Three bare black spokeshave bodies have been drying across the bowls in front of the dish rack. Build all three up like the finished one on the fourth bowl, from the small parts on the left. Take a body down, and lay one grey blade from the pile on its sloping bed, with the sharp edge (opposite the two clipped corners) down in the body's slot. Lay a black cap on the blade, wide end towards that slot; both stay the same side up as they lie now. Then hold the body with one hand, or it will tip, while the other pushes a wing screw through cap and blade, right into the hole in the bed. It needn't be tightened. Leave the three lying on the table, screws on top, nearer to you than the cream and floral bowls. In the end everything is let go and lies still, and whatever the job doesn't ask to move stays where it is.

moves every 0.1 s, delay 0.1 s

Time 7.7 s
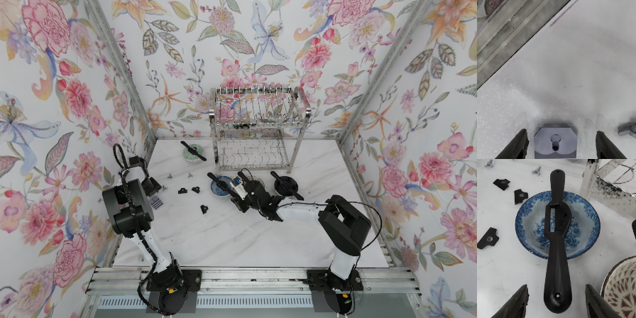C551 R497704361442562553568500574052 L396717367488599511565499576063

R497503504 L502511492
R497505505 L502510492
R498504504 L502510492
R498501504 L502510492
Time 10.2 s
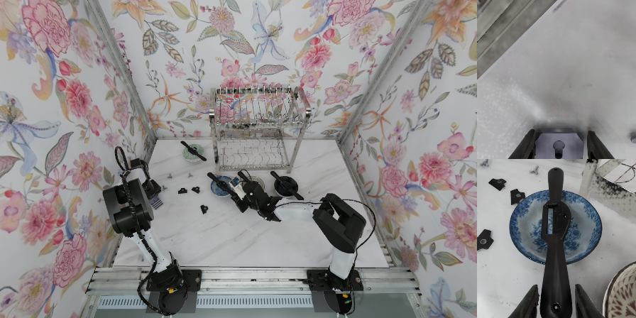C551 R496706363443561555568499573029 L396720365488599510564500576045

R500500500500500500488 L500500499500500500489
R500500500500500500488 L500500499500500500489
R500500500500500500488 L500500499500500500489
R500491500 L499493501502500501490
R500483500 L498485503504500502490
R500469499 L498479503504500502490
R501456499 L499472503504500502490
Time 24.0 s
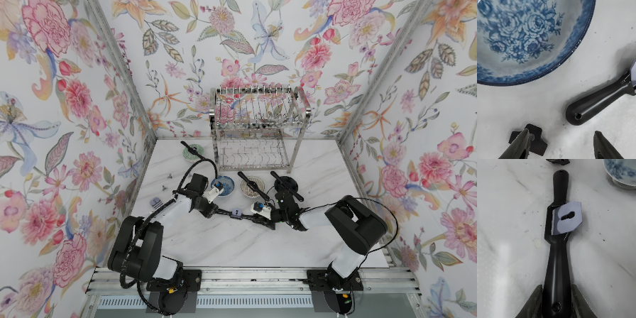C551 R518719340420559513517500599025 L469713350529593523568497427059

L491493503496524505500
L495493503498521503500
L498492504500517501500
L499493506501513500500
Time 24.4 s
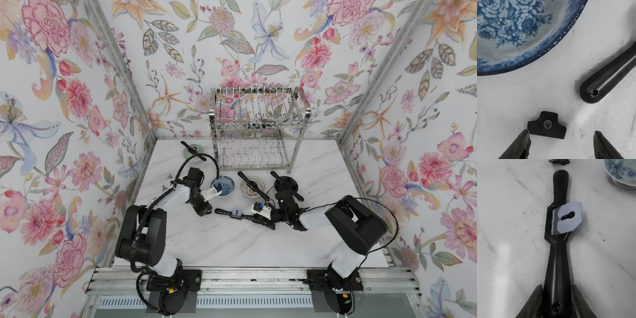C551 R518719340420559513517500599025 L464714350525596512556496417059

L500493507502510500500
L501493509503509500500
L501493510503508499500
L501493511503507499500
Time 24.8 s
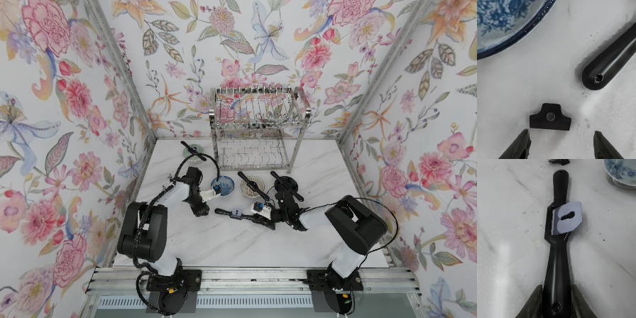C551 R518719340420559513517500599025 L461715349521597508549497413059

L502494511503507499500
L504493511503506498500
L507491510503504497500
L508490511504503496500
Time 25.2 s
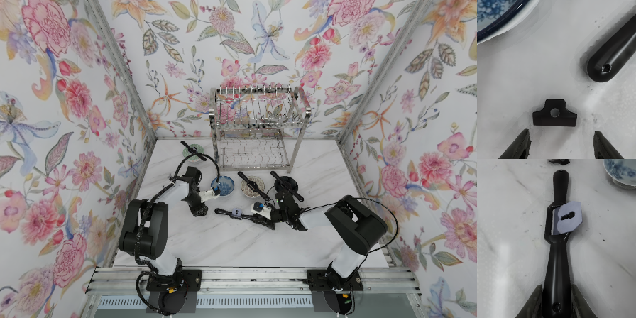C551 R518719340420559513517500599025 L459716349518598506545497411059

L509489511504502495500
L509490510504502495500
L509490510504502495500
L509491509503502495500
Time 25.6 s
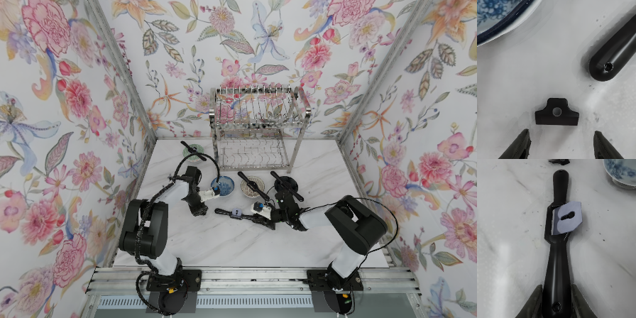C551 R518719340420559513517500599025 L459716350518598507544498410059

L509493506502501495500
L507496503501501496500
L505499500
L503500500
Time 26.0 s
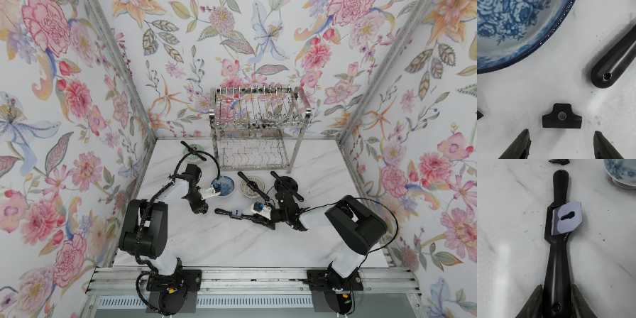C551 R518719340420559513517500599025 L461714352522597509543498410059

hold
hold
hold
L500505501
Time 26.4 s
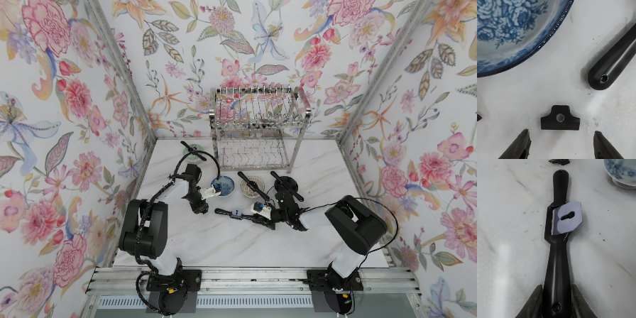C551 R518719340420559513517500599025 L461714352523597509543498410059

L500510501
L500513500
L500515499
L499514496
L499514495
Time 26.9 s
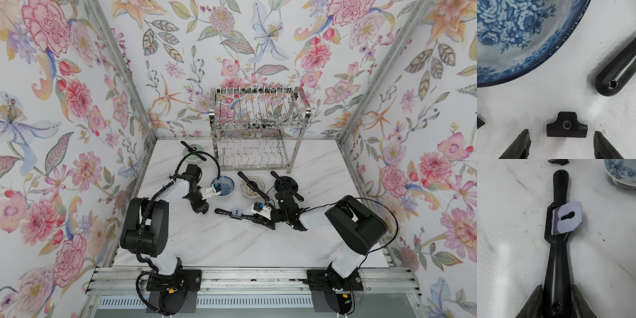C551 R518719340420559513517500599025 L462715354523597510543499410059

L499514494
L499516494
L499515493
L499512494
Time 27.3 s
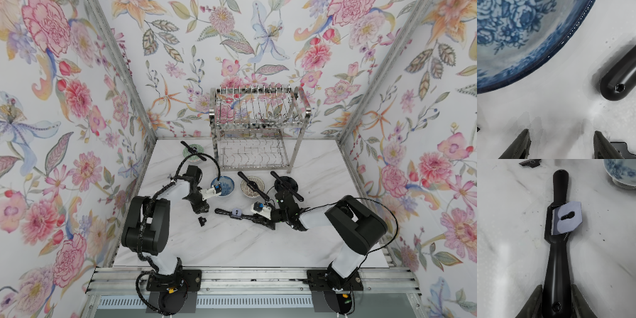C551 R518719340420559513517500599025 L462718354523597510543499410059

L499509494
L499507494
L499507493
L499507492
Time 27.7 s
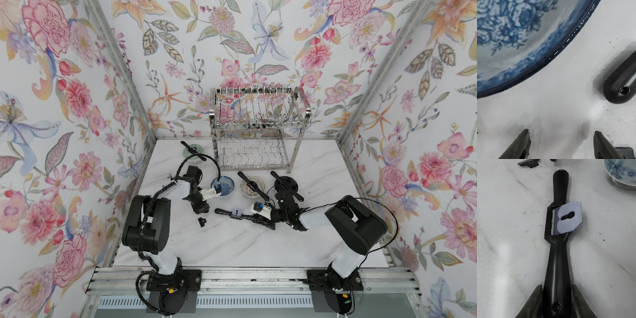C551 R518719340420559513517500599025 L462719354523597511543500410059

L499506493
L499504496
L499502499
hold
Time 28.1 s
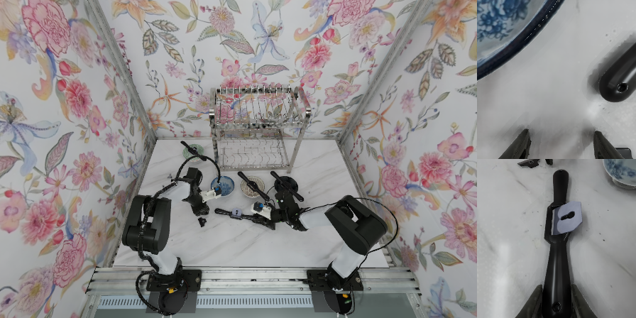C551 R518719340420559513517500599025 L461720352523597509543498410059

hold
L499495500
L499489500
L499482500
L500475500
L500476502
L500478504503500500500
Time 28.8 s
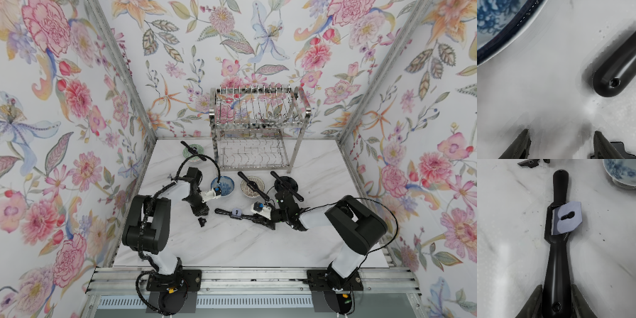C551 R518719340420559513517500599025 L461719351522597506543496410059

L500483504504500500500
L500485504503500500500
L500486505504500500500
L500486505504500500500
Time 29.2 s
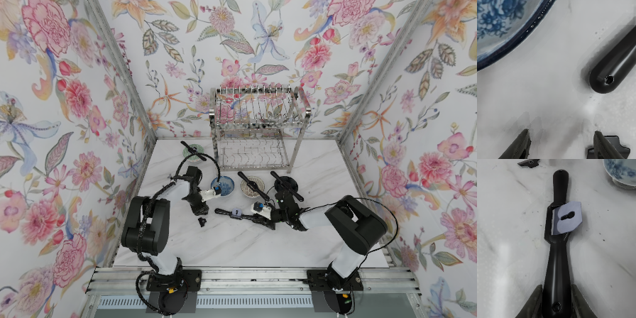C551 R518719340420559513517500599025 L461717351522597506543496410059

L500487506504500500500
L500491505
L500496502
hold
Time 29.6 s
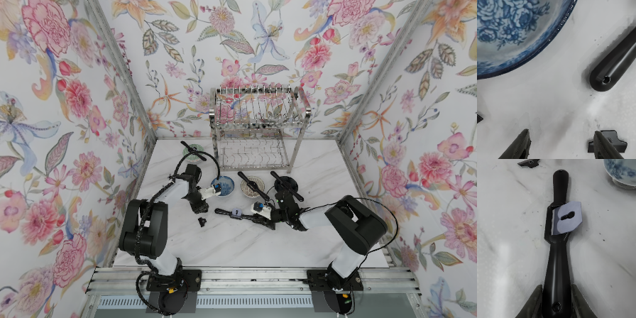C551 R518719340420559513517500599025 L461714352523597509543499410059

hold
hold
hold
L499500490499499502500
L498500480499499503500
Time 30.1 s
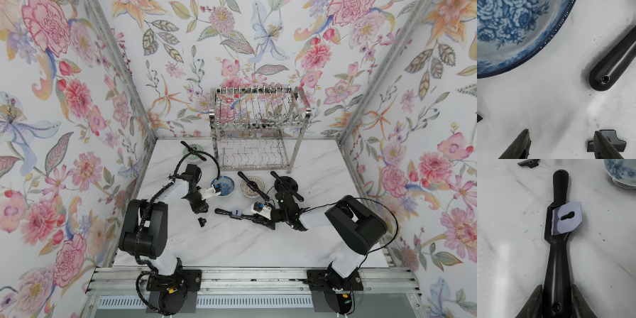C551 R518719340420559513517500599025 L461714352523597509543499410059

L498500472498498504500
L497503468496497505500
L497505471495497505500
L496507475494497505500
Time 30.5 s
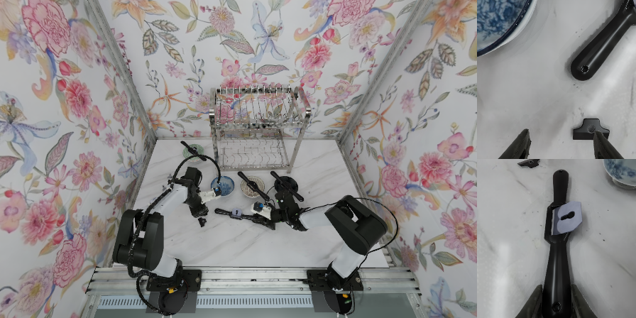C551 R518719340420559513517500599025 L461711346520597511543501410059

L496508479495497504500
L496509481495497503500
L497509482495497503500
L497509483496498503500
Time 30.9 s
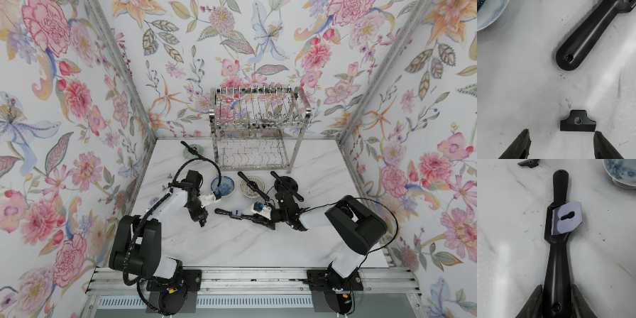C551 R518719340420559513517500599025 L461711342517598509544501410059

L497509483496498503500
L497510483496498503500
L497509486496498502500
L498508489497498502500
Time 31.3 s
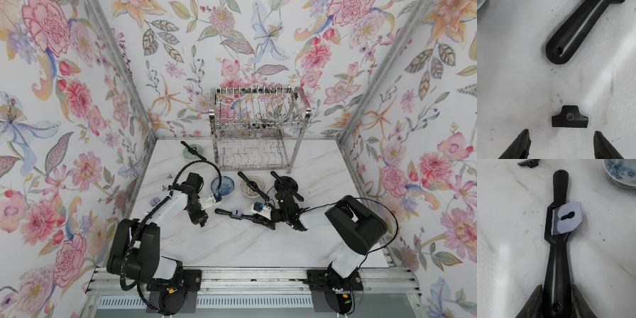C551 R518719340420559513517500599025 L461712339516598509545501411059

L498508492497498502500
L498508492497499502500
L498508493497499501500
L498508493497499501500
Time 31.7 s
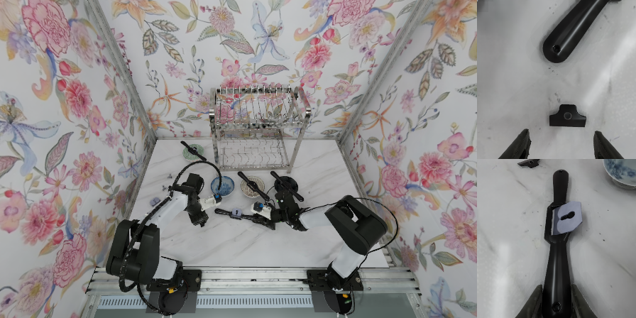C551 R518719340420559513517500599025 L461712339515598508545501411059

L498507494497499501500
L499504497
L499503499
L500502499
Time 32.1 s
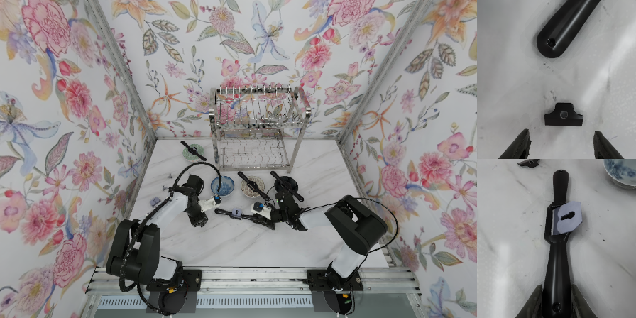C551 R518719340420559513517500599025 L460713337515599507546499411059

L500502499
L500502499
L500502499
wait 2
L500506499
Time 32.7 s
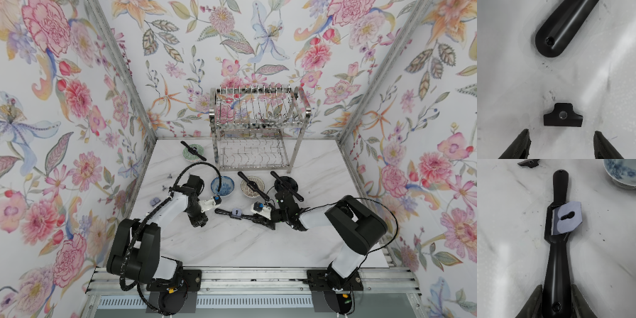C551 R518719340420559513517500599025 L460713337514599506546499411059

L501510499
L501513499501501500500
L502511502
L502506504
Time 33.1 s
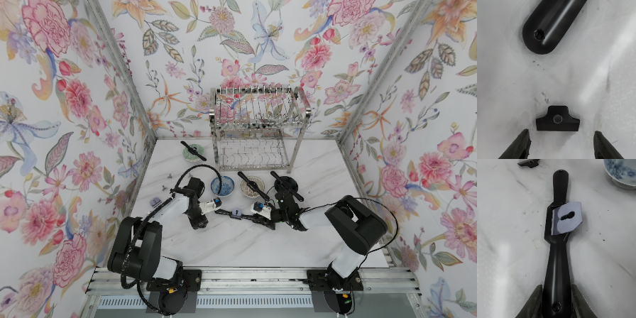C551 R518719340420559513517500599025 L460717335514599504546497411059

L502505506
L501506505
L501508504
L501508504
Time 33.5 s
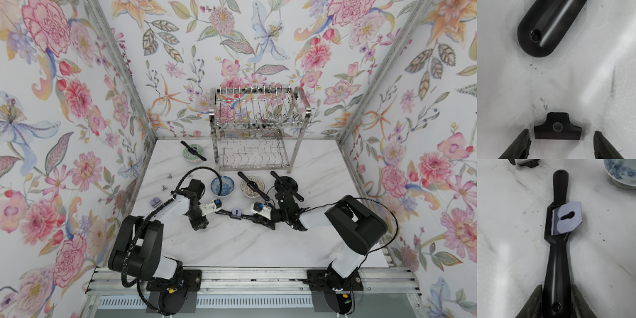C551 R518719340420559513517500599025 L460719335514599505546498411059

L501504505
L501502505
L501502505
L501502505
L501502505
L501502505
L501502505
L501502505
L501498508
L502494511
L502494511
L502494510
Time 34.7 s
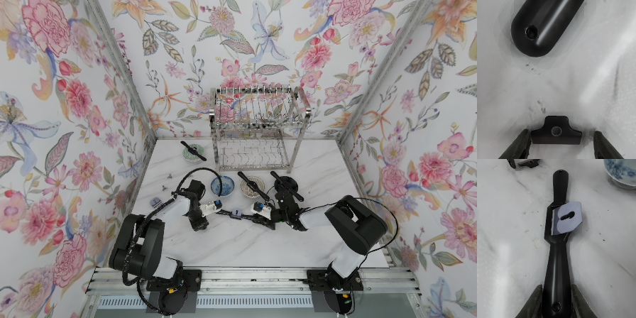C551 R518719340420559513517500599025 L460720335514599504546498411059

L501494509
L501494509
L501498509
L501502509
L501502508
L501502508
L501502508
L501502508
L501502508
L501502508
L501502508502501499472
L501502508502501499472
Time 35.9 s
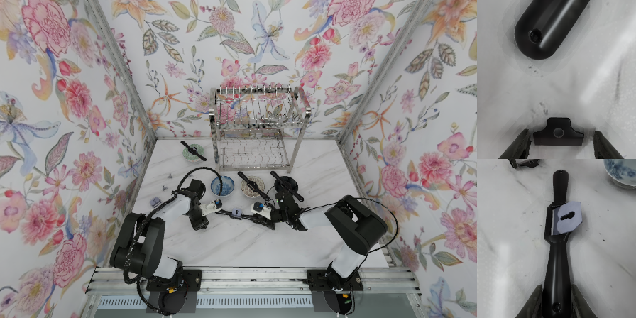C551 R518719340420559513517500599025 L460720336514599505546498411053

L502501504501501499485
L502501502500501499488
L502501502500501499488
L502501503501501499488
L502494503
L502487503
L503475503501498497490
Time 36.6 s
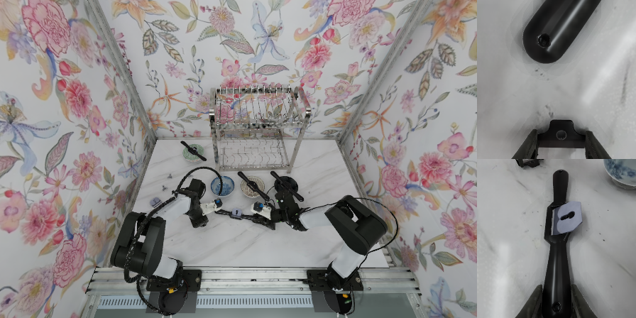C551 R518719340420559513517500599025 L460720337513599506546499411044

L504463503502496495490
L515461503505490490490
L526463501506485485490
L534474500507481482490
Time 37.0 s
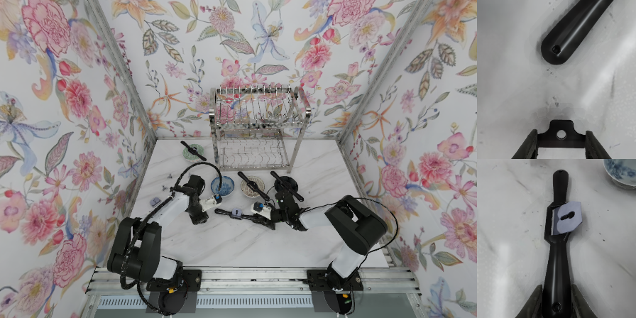C551 R518719340420559513517500599025 L462713338516598509550500413044

L539482500507479480490
L539488501509478480490
L537491503510476479490
L537489508512476479490
